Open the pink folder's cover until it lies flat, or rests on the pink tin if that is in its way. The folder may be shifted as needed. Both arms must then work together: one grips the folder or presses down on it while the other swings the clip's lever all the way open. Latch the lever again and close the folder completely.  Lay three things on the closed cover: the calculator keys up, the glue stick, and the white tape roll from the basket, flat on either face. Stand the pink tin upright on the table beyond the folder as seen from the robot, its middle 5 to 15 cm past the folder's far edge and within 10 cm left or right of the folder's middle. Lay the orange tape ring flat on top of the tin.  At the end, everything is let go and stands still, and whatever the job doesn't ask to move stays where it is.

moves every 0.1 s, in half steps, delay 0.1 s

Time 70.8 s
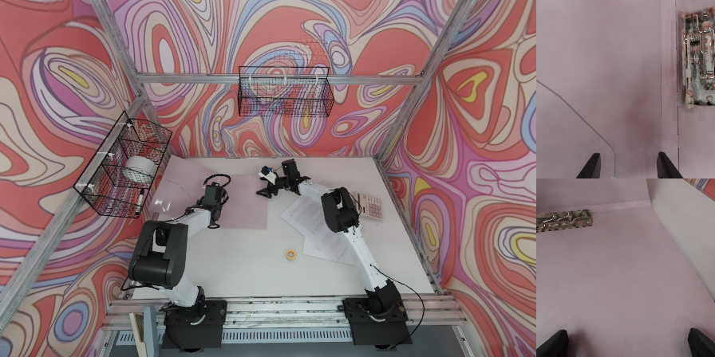C551 R489713411409539516516497599088 L432702374462576552590544501040

R510530500490508490500 L494474495539500447492
R512530501490508490500 L493474492539500447495
R512530501490508490500 L493472492539502447500
R512530501490508490500 L493470492539502447500
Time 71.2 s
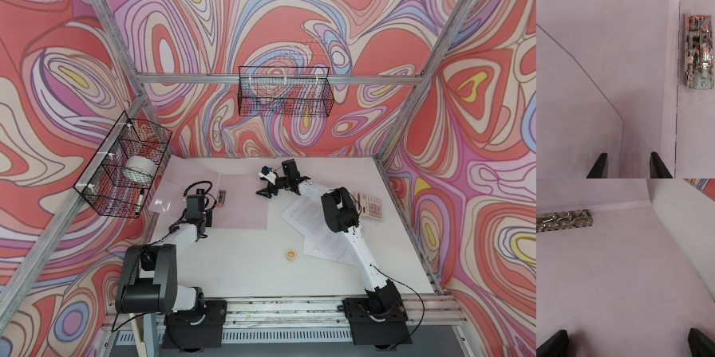C551 R489713411409539516516497599088 L428702366479577560598518510031

R512530501490508490500 L494466495541504448500
R512530501490508490500 L495464493541504448500
R512530501490508490500 L495462493542506449500
R512530501490508490500 L495460491542506449500
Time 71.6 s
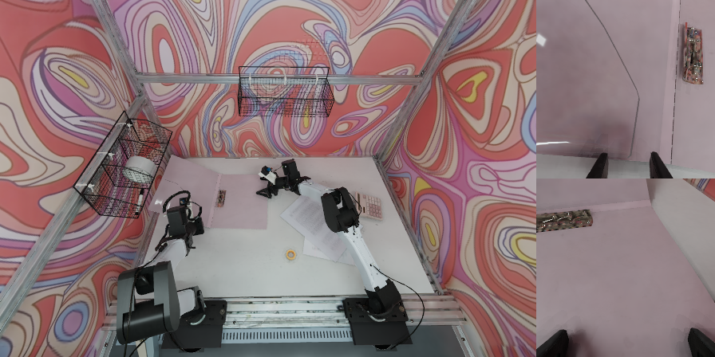C551 R489713411409539516516497599088 L425702359496573569598490516031

R510530500490508490500 L495458491543508452500
R512530501490508490500 L496456489544508453500
R512530501490508490500 L496456492545510456500
R512530501490508490500 L498456493542510459500
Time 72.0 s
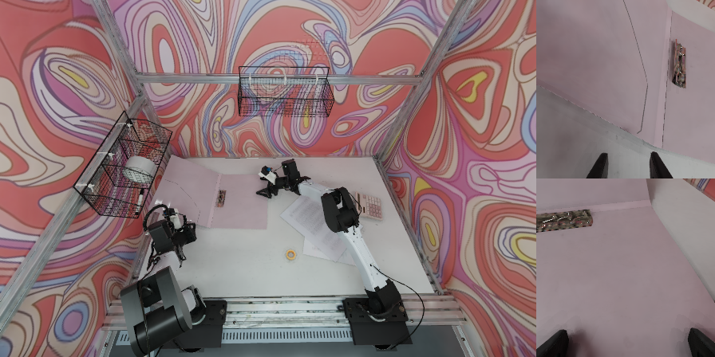C551 R489713411409539516516497599088 L421702353510562578591462518031

R510530500490508490500 L499460502540512465500
R510530500490508490500 L501468508536512470500
R512530501490508490500 L503478515533512478500
R512530501490508490500 L502480520531510483500
